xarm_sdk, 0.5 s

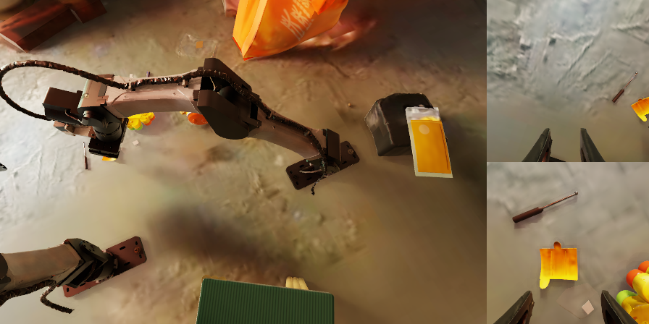R 284 189 51, 18 31 -93, 86 -51 0, 66. L 260 407 158, 15 9 -99, 39 -92 -2, 30. Camera -122 -20 701, 30 -13 -94, -42 -91 -1
right.set_servo_cartesian([283.9, 189.2, 50.6, -179.8, -21.0, 59.1])
right.set_gripper_position(603)
left.set_servo_cartesian([260.3, 406.9, 157.6, -178.7, -9.7, 22.7])
left.set_gripper_position(270)

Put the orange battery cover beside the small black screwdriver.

right.set_servo_cartesian([265.4, 108.7, 119.2, -179.8, -20.4, 56.9])
right.set_gripper_position(609)
left.set_servo_cartesian([260.3, 406.8, 157.6, -178.8, -9.7, 22.8])
left.set_gripper_position(274)
